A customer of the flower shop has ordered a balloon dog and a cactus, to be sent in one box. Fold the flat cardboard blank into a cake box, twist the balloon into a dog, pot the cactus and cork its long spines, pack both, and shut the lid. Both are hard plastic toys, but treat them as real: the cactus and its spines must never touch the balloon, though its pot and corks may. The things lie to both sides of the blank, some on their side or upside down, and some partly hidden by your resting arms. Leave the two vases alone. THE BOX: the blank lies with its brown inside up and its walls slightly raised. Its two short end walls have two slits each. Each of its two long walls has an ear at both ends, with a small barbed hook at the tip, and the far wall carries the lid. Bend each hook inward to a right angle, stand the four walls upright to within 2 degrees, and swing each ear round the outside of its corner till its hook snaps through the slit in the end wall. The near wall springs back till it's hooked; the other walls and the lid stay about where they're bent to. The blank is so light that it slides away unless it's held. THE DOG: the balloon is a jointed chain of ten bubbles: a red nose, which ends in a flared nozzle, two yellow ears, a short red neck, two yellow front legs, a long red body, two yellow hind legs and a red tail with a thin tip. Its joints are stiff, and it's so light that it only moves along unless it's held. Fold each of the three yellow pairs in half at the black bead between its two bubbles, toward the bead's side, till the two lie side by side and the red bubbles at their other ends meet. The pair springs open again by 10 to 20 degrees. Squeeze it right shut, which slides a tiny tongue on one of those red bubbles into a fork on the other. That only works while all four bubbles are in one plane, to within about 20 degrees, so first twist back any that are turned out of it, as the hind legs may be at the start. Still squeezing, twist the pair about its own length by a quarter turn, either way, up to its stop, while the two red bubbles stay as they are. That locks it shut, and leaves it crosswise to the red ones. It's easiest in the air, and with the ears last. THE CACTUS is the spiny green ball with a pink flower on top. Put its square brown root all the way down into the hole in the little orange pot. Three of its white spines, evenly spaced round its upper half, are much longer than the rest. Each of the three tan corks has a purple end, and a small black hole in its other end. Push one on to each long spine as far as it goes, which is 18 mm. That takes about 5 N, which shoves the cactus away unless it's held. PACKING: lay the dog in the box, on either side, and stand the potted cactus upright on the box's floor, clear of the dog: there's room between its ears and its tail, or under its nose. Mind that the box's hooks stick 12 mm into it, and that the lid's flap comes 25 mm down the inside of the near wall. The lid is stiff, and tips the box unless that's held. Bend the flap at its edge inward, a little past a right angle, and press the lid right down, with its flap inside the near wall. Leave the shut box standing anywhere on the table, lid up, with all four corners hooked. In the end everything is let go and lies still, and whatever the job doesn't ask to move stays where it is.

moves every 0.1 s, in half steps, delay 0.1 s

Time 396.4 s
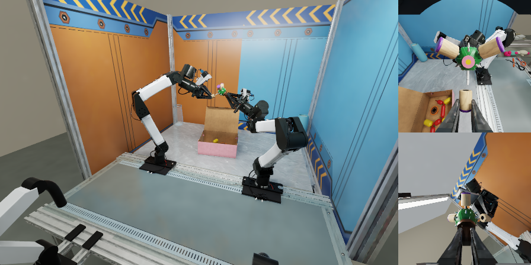C523 R540545496421447531475573563014 L519551506587537468465501406018

hold
L502496495502504499490
L505494492504506499490
L505496492504506499490
L502502495
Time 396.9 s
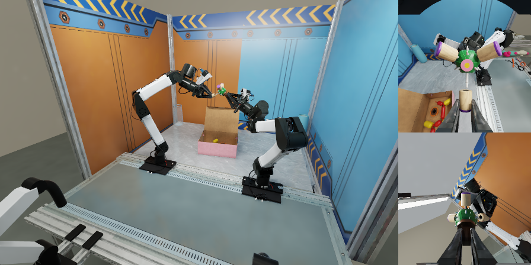C523 R540545496421447531475573563014 L519550505587537467464502407018

L499504498
hold
hold
L499504498
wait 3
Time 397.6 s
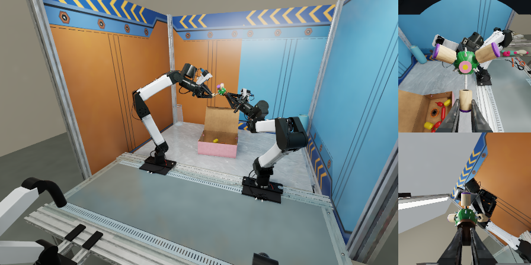C523 R540545496421447531475573563014 L519550505587537466463503407018

hold
hold
hold
hold
hold
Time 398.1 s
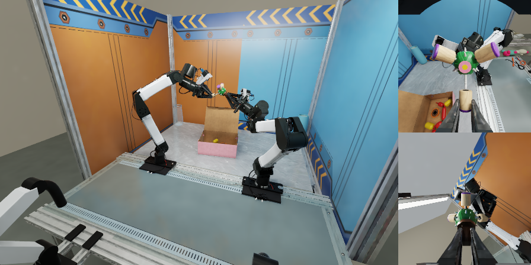C523 R540545496421447531475573563014 L519550505587537466463503407018

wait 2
L503500497
L507498495
L511496494
L511492496498496501490
L513488495
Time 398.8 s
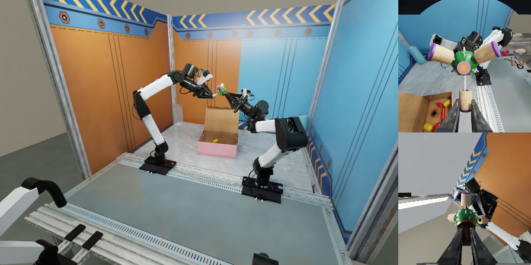C523 R540545496421446531475573564014 L520550504586537465461503408018

L518488496
R491522510489496493490 L523476493500500494490
R483542517481492488490 L528468489500504489490
R473564525472488483490 L531458486502508482490
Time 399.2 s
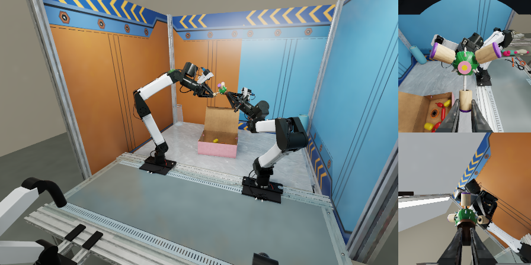C523 R541544495422444530475571566014 L521548503586538467463503407018

R464584530465484475490 L534450483502510478490
R464580529466484477490 L533454485502510478490
R464580529466484477490 L530456489502508478490
R464580530466484477490 L530458489502508478490
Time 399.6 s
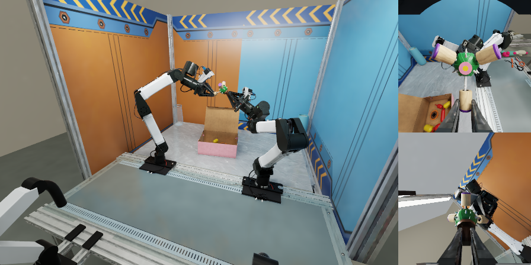C523 R540544495422444530474571566014 L522547502586537465462503408018

R473566525471488481490 L517458494503506480490
R480548520479490484490 L516464496504504482490
R485536516482494487490 L513472500503502486490
R490528512486494490490 L511478500502500489490
R490528514486494490490 L511478500502500489490
R490524514488496490490 L510482503501500491490
R492520514488496492490 L510486503502498493490
R493514511491498493490 L508490504
R494512513492498495490 L507494506500498496490
R497506510494500496490 L507496506499496498490
R499500509497500497490 L505500507
R499500509 L505500507
R499500509 L505500507
R498500507 L505500507
R498500507 L505500507
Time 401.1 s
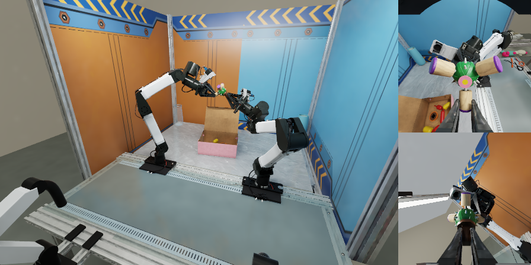C523 R540545495422446530475572564014 L523547502586538465462503408018

R498500507 L505500507
R498500507 L504500505
R498498507 L503500503
R498498505 L503498503
R497498503
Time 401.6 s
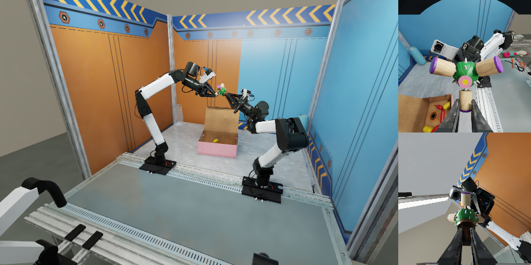C523 R540546496422446531475573564014 L524548502586537466463502407018

R497498503
R497498503
R496496501
R498498501
R498498501
R498496501
R496496501
R496498501
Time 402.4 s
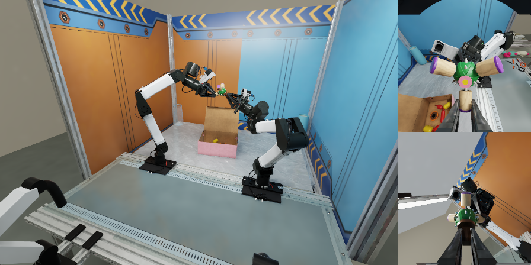C523 R540546496422446531475573564014 L524548503587537467463503407018

R496498500
hold
R498498501
R500498500500500500490
R499498498500500500532
R499498498500500500532
R499498498500500500523
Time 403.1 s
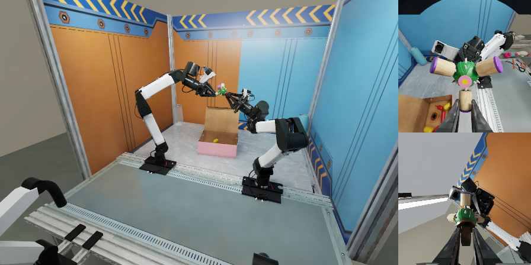C523 R540546496422446532476573564032 L524547503587536467463503407018

R501496497
R500496496 L496504500
R500496496 L496504500
R502496495 L482496504
R502494495 L469486509
R500496496 L457478510
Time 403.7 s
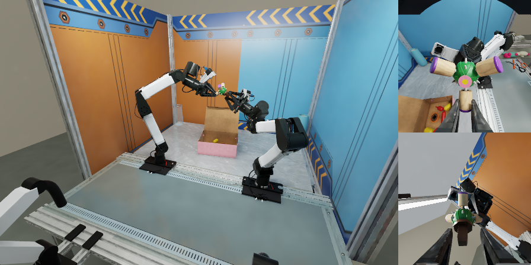C523 R540546497422447532476574563044 L524547503587536467463503407018

R500494494 L449468511
R500494496 L445466506
R500496496 L445472501500506504490
R516530515484500491460 L469522520505506519490
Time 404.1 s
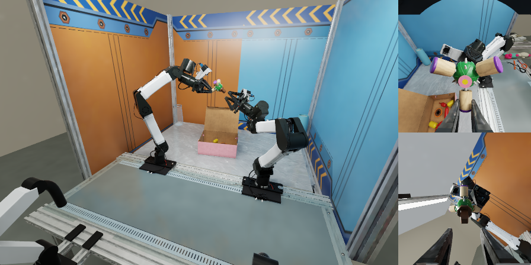C523 R540546497422447532476574563044 L518542507588535469466504406018

R531566537463500482460 L493568539511504534490
R542598555446498475479 L512610555514502548490
R536620555436492471500 L518624564518500553490
R530628553431486470500 L511620569523496551490
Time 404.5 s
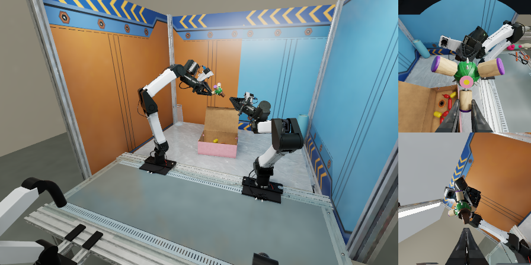C523 R547553504420458544485584552000 L520551514582549469464503407018

R530634553427486470500 L505612571529496549490
R532634550425486471500 L502606574531496548490
R532624546429484471500 L505606577530496551490
R534618545434484471500 L506610579530496551490
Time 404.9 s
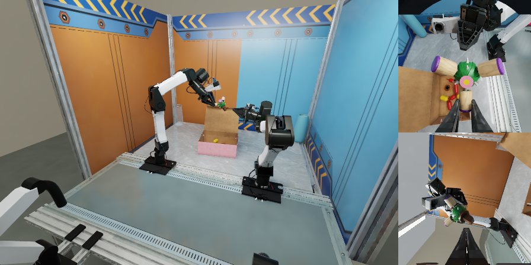C523 R554572514416488553496598517000 L525569525568570477464504407018

R535624542434484471500 L506610579530496553490
R536632538431486475500 L502606580530496553490
R535636532429488475500 L504602578530496553490
R539636530428488474500 L501602577529496553490
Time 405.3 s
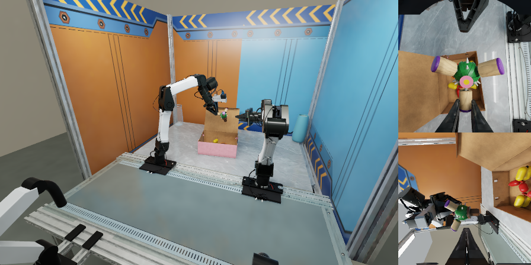C523 R561587527415517551510598485000 L530586538549586489465508407018

R540634526428490474500 L499602577529496555490
R539624518430492473500 L488566554522498541490
R539612518433494474500 L477530530514498527490
R527570505455494483500 L476518522505500519490
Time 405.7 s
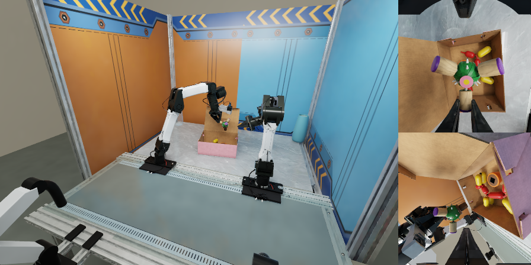C523 R567605536418542539522586454000 L535601548531595499464511407018

R513534489473496491500 L486524525501500519490
R502504476489498498500 L494544530497500520490
R499490485 L495562532494502524490
R496486491 L483546523493500522490
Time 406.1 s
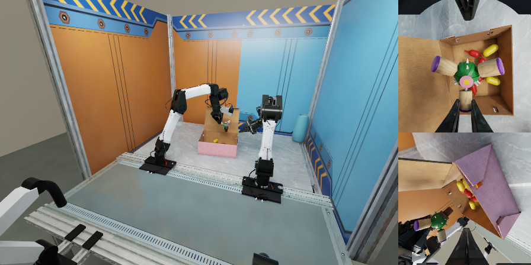C523 R571616538422557527531572438000 L538606551527596501463511408018

R497484493 L476518515497500516490
R495482493500498506500 L470496505499500513490
R495482493500498506500 L470488499500500511490
R496482495502498506500 L470490499500500511490
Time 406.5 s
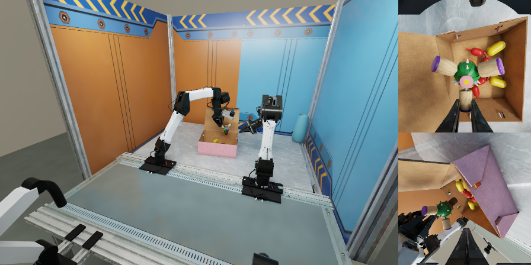C523 R571616538423557527532572438000 L539612554523597499463508407018

R496484495502500506500 L469496497498500511490
R496484495502500506500 L469498497498500511490
R496484495502500506500 L469498497498500511490
R496484495501500508500 L469498497498500511490
R496484495501500508500 L469498497498500511490
R496484495501500508500 L469498497498500511490
R495484493501500508500 L469498497498500511490
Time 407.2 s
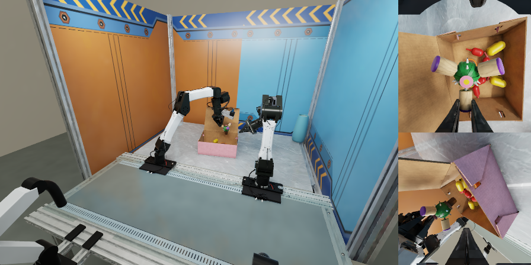C523 R571616538423558527532572438000 L539611554523597500463508408018

R495484493501500508500 L475496496497500510490
R494484496501500508500 L484494497
R494484496503500507500 L490494497
R494484496503500507500 L493494498
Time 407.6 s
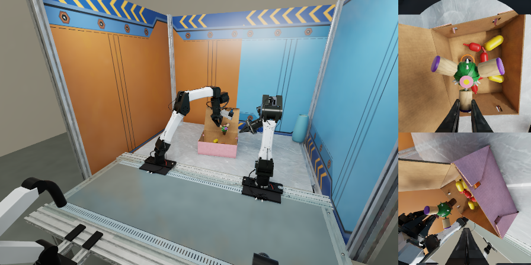C523 R571616538423558527532572438000 L536611554519598499462506408018

R494484496503498507500 L495496498
R493484494500498506500 L496496500
R493484494501500508500 L496496500
R494484496501500508500 L496498500
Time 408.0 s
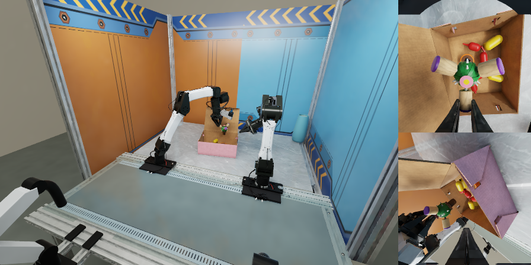C523 R571616538423558527532572438000 L536611554519598498462506408018

R495484498503500507500 L496498500
R495484498503500507500 L496498500
R495484498503500507500 L496498500
R494484496501500508500 L496498500
R494484496501500508500 L496498500
R494484496501500508500 L499524503499496503490
R495484498503500507500 L502546506497494503490
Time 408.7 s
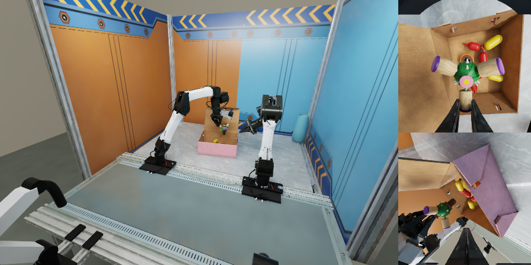C523 R571616537423558527532572438000 L535611554519598498462506408018

R495484498503500507500 L502552506497494503490
R493484498503500507500 L505550507498492501490
R493484498503500507500 L509542507499492498490
R493484498503500507500 L508538505499492498490
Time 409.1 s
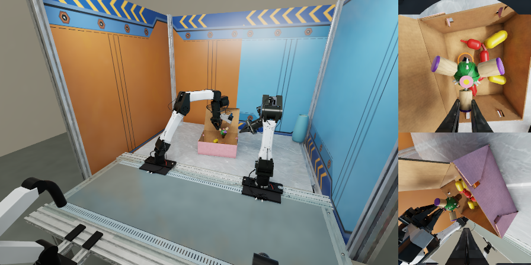C523 R571616537423558527532572438000 L535618554516599497463503407018

R492484496502500506500 L508530505501494497490
R492484496500500506500 L506526504
R494486496500500506500 L505524502
R495486498502500506500 L503522501
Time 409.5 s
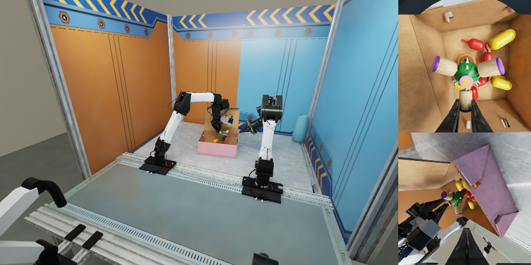C523 R571616537423557527532572438000 L536623555516599497464502407018

R495486498502500506500 L503518501
R495486498 L503516501
R495486498 L502512499
R495486498 L502506499
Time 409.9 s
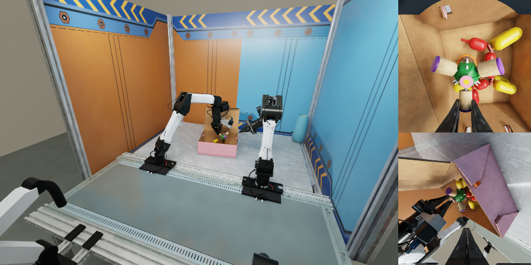C523 R571616537422557527532572438000 L536627555516599497464502407018

R495486498
R496488500
R497490499
R497492499 L497498497
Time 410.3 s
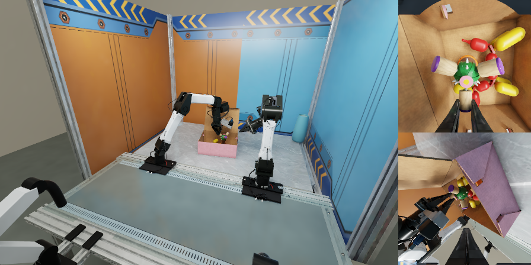C523 R570615537421556527530573438000 L536628555516599497465503406018

R499494498 L497496497
R500496500 L499492498
R500496500 L502488499
L500488500
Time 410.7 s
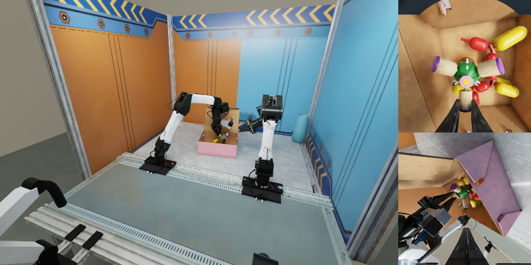C523 R570614537421555527530573439000 L536629555515599497466502406018

L500488500
L500488500
L500488500
L500488500
L500490500
L500490500
L500492500
L499496498
hold
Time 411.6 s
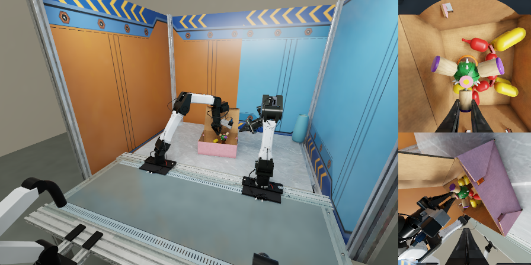C523 R570614537421555527530573439000 L536628555516599497466503406018

hold
L499502498
L499508498
L500512500
L503514501
L503514501499502498490
